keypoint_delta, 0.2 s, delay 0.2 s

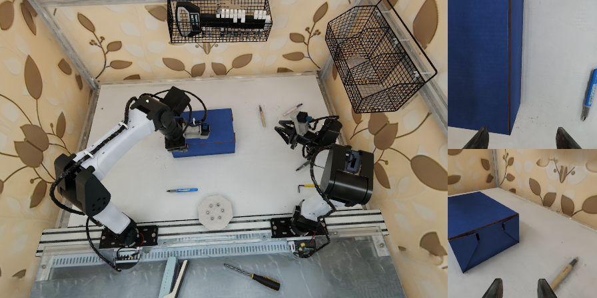R 207 743 502, -81 10 57, 58 -1 82, 30. L -150 716 416, 16 97 16, 10 15 -98, 59. Camera 889, -1 88 48, 100 1 0

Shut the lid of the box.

R500500500498500496503500504 L449504474486506504488492522
